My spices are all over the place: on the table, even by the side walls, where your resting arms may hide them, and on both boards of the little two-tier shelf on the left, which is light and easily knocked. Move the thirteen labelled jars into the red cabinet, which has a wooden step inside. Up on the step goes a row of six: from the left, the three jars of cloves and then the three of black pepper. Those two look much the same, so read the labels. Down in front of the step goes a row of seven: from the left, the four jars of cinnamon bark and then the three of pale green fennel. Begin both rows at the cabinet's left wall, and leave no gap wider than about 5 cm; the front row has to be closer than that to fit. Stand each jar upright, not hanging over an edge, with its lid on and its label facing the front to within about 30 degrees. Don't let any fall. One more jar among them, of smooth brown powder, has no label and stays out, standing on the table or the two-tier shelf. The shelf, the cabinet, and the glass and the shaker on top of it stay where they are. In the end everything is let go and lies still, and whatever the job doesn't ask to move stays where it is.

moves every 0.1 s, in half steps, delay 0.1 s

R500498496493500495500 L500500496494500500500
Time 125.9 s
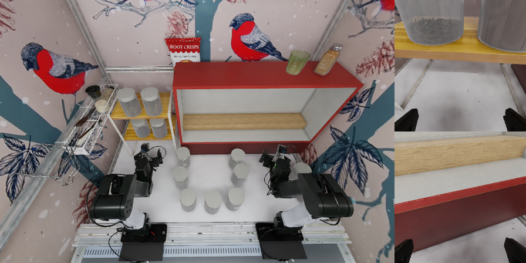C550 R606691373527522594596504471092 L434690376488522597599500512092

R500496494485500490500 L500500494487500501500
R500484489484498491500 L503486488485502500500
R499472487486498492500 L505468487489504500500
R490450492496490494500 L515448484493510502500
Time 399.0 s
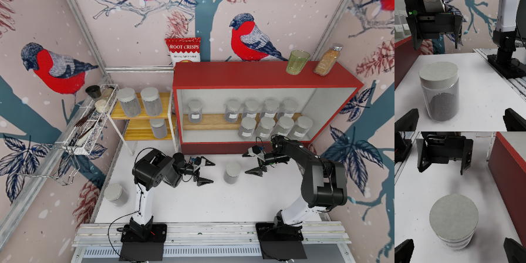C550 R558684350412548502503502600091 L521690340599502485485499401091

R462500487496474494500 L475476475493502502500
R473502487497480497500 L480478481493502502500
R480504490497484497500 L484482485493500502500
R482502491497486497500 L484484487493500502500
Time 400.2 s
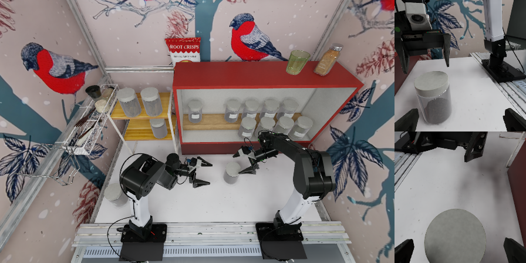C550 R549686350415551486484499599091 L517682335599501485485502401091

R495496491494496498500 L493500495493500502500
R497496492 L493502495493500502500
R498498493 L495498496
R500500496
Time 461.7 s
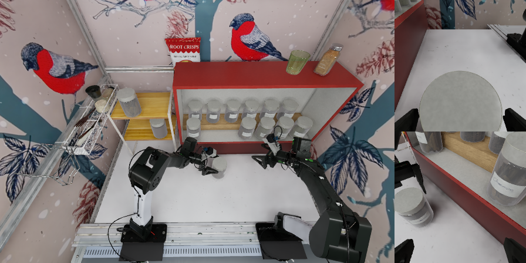C550 R573670360436548560569501573091 L528694356595529489489496401091

R457528489499516491500 L461416510506492500500
R458526492501518492500 L452428507504484501500
R454528490501516492500 L438444503500476504500
R455528489502516494500 L428460504496468509500
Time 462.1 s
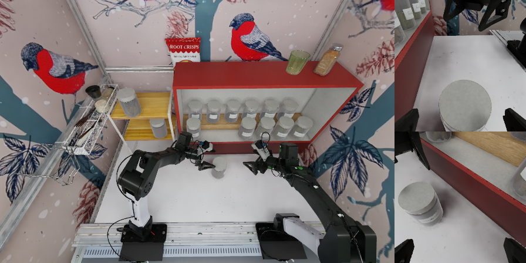C550 R562677354439554558570500572091 L521682358596528495495499400091

R453526488502514494500 L420470507494460510500
R453524488503514497500 L418470511496456511500
R450526491501512496500 L418474512496456511500
R447532492501512496500 L417476514496454509500
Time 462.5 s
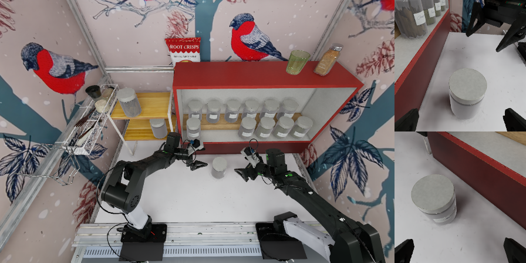C550 R553683349441558556569500572091 L510678358594532511512498401091

R450538491498510495500 L416480516494454509500
R451546489493508495500 L413484513493452508500
R472530500497510497500 L412482515493452508500
R486512507502510501500 L411482512493450508500
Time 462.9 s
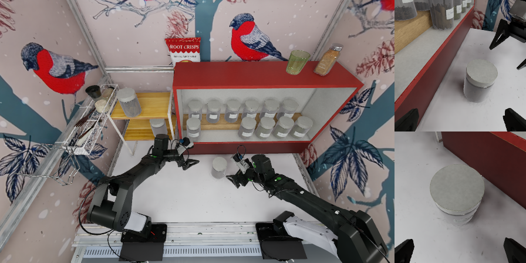C550 R542692343442565550567502574091 L495674360587536534537497407091

R500496515507510503500 L412482510494450509500
R501494513507508503500 L410484510493450508500
R500494511507506503500 L410486510493450506500
R498496510507506503500 L408488509491448505500
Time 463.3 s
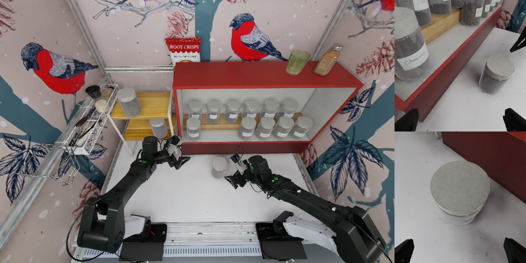C550 R542692344444564552569502573091 L482670362576538553558498419091

R499496508506504502500 L408490504491448505500
R499494508506504502500 L406486504493448506500
R499494508506504502500 L404484503494448504500
R498496506 L404484503494448504500
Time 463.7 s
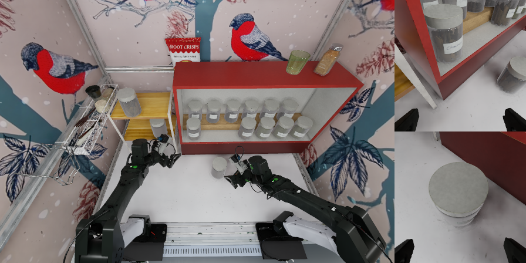C550 R542692345444563554570501572091 L468667362560541569576499435091

L409476502497448503500
L411466503499448502500
L409460502501448503500
L402454502503448503500
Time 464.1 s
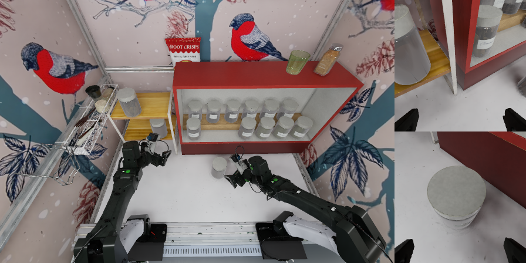C550 R542691346444562555571500571091 L455664362541542581590499455091

L400450501504448501500
L404448498506450502500
L432458499506464502500
L441460498506468502500
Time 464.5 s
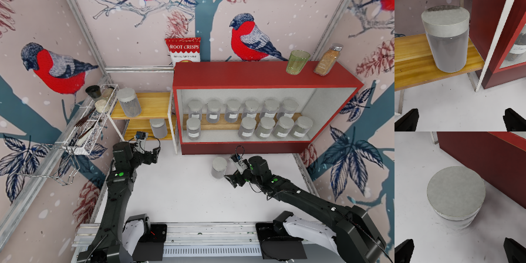C550 R542691346444562555571500571091 L441660362521543588597500477091

L445462498506470502500
L443458497506470502500
L452456496507474503500
L460464497506478502500
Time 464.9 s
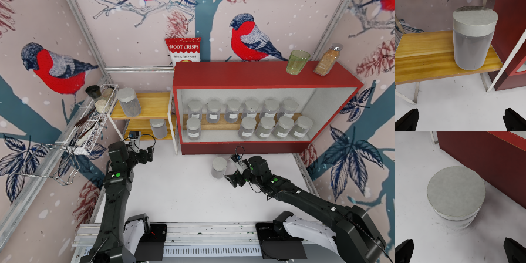C550 R542691346444562555571500571091 L435659362512544589599500487091

L467474497504480501500
L468478498504482501500
L470478499504484501500
L470478499504484501500
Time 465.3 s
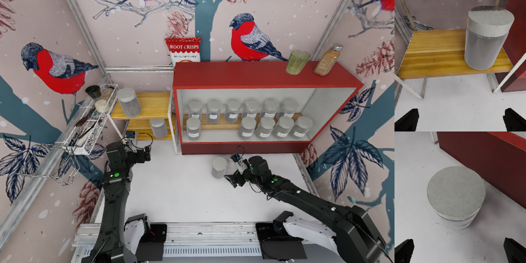C550 R542691346444562555571500571091 L431659362505545589600499495091

L470480501504486501500
L474480500504486501500
L478478502506490502500
L486478503506492502500
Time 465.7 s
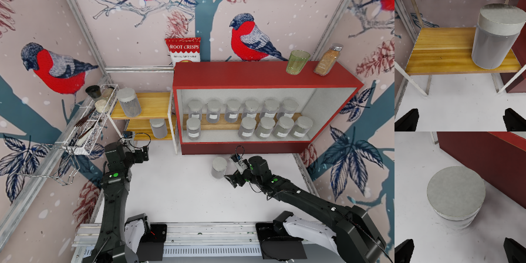C550 R542691346444562555571500571091 L429660361502546589600499498091

L488478504506494502500
L490478503506494502500
L490476503506494502500
L490476503506494502500
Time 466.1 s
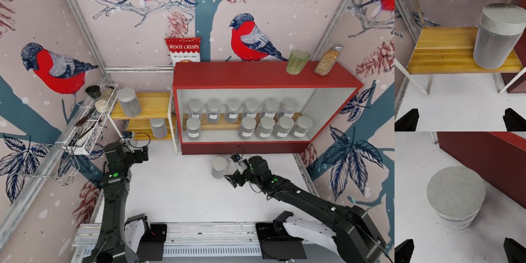C550 R542691346444562555571500571091 L428660361501546589600499500091

L493480502506496502500
L496490500
L498496499
L500496500
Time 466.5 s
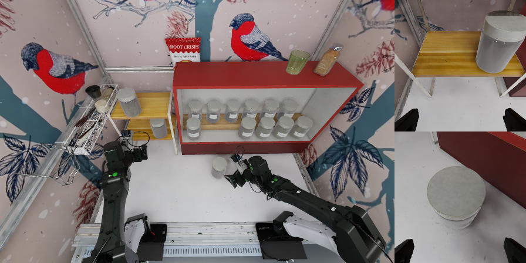C550 R542691346444562555571500571091 L427658362499545589600500502091

L500496500
hold
hold
hold
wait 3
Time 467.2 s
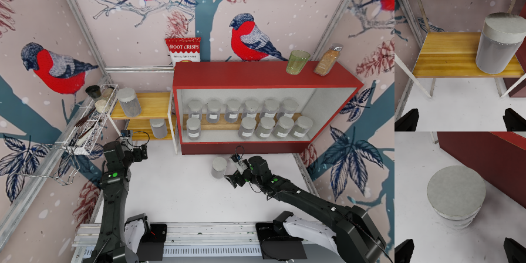C550 R542691345444562555571500571091 L427657362499544590600500502091

hold
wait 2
R482500519506500502500
R464498535510500506500
R452504550512500507500
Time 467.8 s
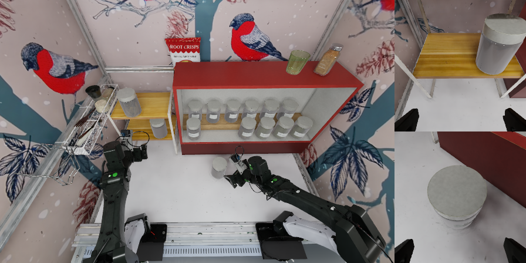C550 R541692346444563554570500571091 L427657362498544590600500502091

R449500559513502510500
R448496561513504511500
R447494563513504511500
R449496559513502511500
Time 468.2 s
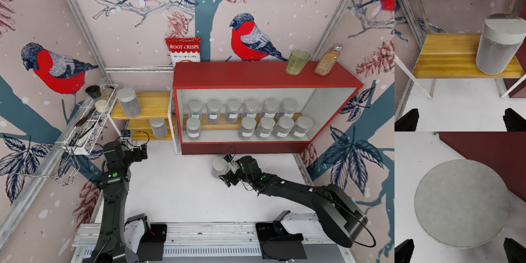C550 R535701351445565553569500572091 L427657362498544590600500502091

R454500557512502509500
R459502548510502508500
R464502542508502507500
R478498528507502505500
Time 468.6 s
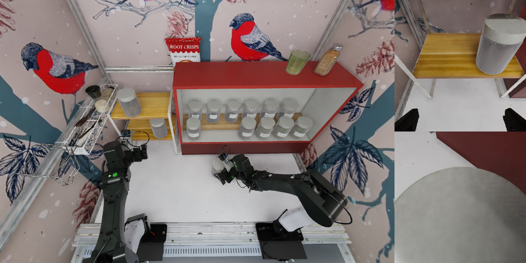C550 R530706355445565552569500572091 L427657362498544590600500502091

R489498517503504503500
R492490514505504504500
R492490514505502504500
R492490514505502504494
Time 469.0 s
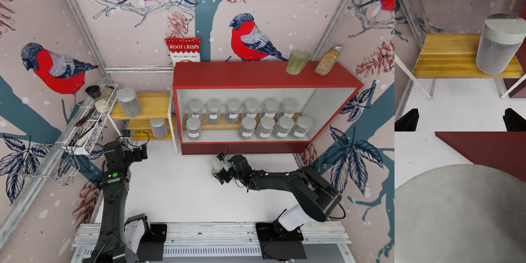C550 R530707356445565552569500572091 L427657362498544590600500502091

R493490512505502504494
R493490512505502504488
R493490512505502504488
R494492510503502503488
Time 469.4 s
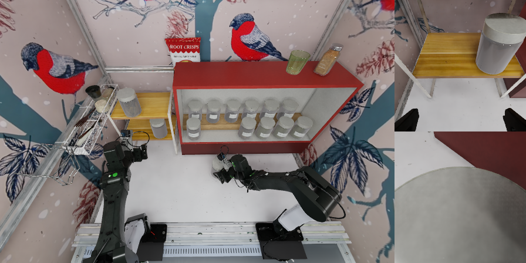C550 R530707356445565553570500572080 L427657362498544590600500502091

R494492509503500503488
R495492507501500503494
R495494507501500503494
R495478507501500503494
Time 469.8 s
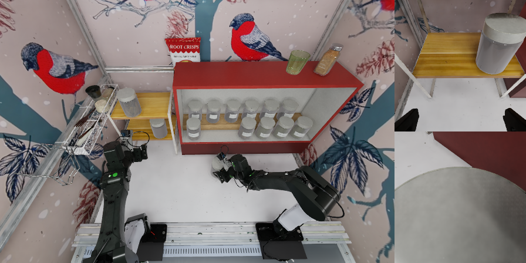C550 R529707357445564554570500571080 L427657362498544590600500502091

R493462508501500503504
R497446507
R500434504505500504500
R502444501505500504500
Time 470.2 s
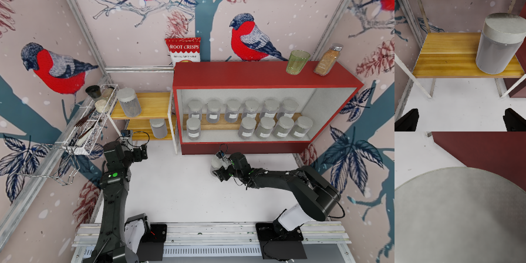C550 R528703358445564554570500571080 L427657362498544590600500502091

R504462500
R505482498
R505486498
R504482501
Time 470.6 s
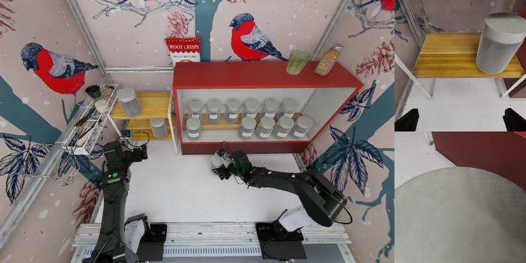C550 R529701358445564554570500571080 L427657362498544590600500502091

R502480501
R501480503
R501482503
R500490504
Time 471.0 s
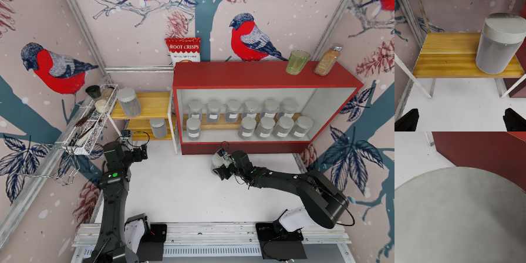C550 R529699358445563554570500571080 L427657362498544590600500502091

hold
hold
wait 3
R512484509499516497500
R523466518497534497500
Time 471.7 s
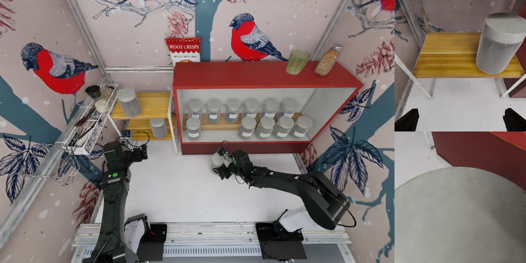C550 R529698358445563555570500571080 L427657362498544590600500502091

R525448525499550497500
R521440528501558498500
R518456524498560495500
R525478523495562491500
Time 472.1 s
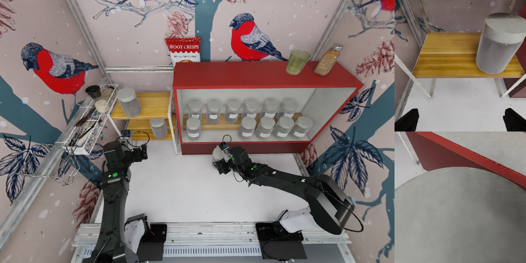C550 R529689362456562565583500556080 L427657362498544590600500502091

R534486522493564491500
R537492521494564489500
R538494517494564487500
R539490516496564488500
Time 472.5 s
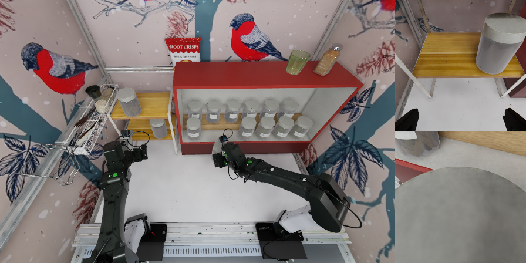C550 R530681366474562574594500533080 L427657362498544590600500502091

R540488514499562487500
R544488513499564487500
R546488510498562484500
R548488508498562482500
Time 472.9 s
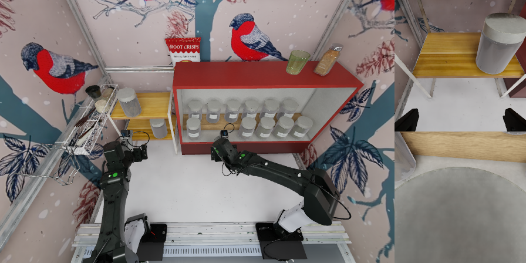C550 R531675369495563578600500507080 L427657362498544590600500502091

R550488505499562480500
R552490504498562478500
R553490506499560476500
R556488510499558476500
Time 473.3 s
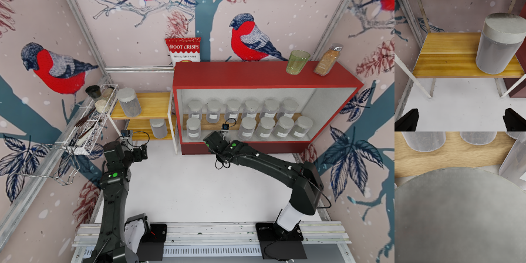C550 R532669373516563576598500480080 L427657362498544590600500502091

R550488520501550477500
R546488531503544477500
R543494543502534479500
R548502553502526479500
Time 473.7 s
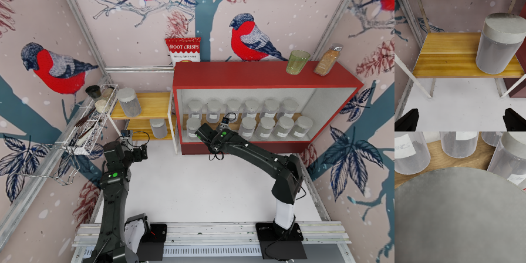C550 R532664378530563572592501461080 L427657362498544590600500502091

R554512560499516480500
R556518565498510482500
R555526567498506482500
R548532564498504484500
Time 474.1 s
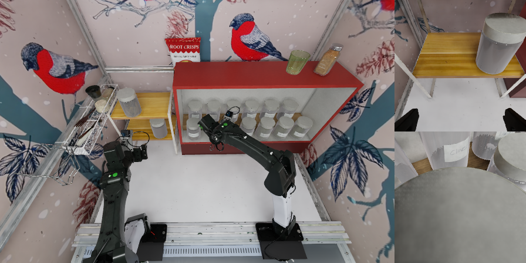C550 R539663388537562570588501452080 L427657362498544590600500502091

R533536547495502485500
R523544535493500486500
R518546524493500486500
R520546521493500486500
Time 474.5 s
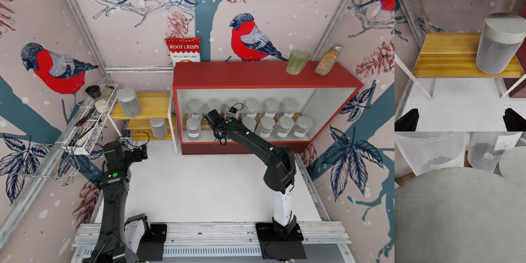C550 R544666396539561569587501451080 L427657362498544590600500502091

R521548517493500486500
R525552514491502484500
R522554509490502483500
R517550505489502485500
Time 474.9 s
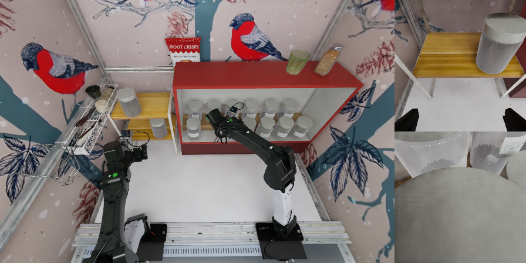C550 R545667399539561569587501451080 L427657362498544590600500502091

R510548502492500488500
R504548501493500491500
R499546502496498494500
R502540501494500493500
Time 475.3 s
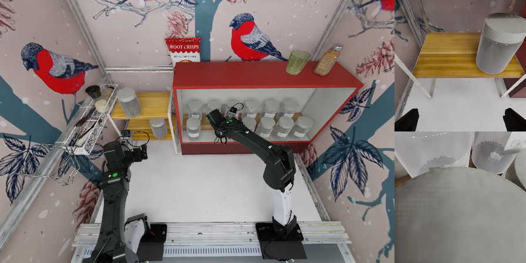C550 R545669400537561570587502451080 L427657362498544590600500502091

R504536500495500491500
R508530497496500490500
R510530497494502489500
R510530496494502489500
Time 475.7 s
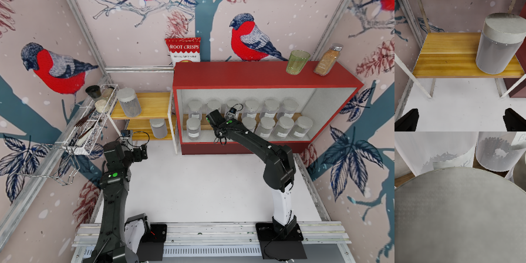C550 R544670400536562570588503452080 L427657362498544590600500502091

R510528496494502489500
R510528496494502489500
R510524497496502490500
R509516499497502490500
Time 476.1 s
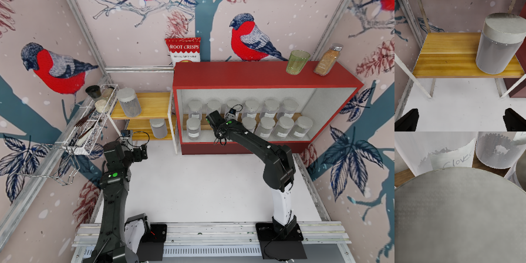C550 R544672400537562569588501452080 L427657362498544590600500502091

R507506498500502494500
R507498498
R504500500
hold
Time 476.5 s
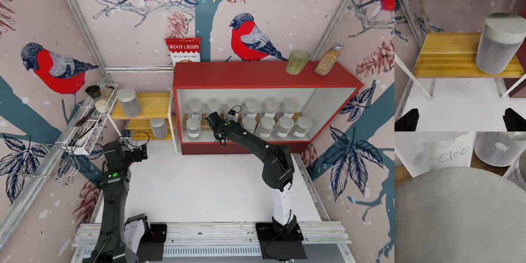C550 R545674400539562569587499452080 L427657362498544590600500502091

hold
hold
hold
R501500498498500499514
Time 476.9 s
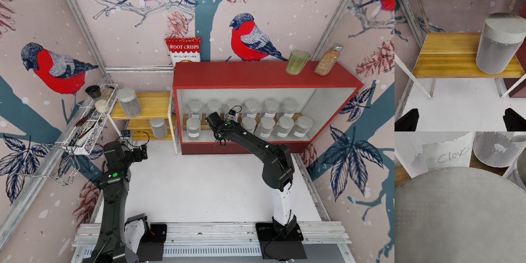C550 R545674400539561569587498451080 L427657362498544590600500502091

R501500498498500499512
R499500497498500499509
hold
hold
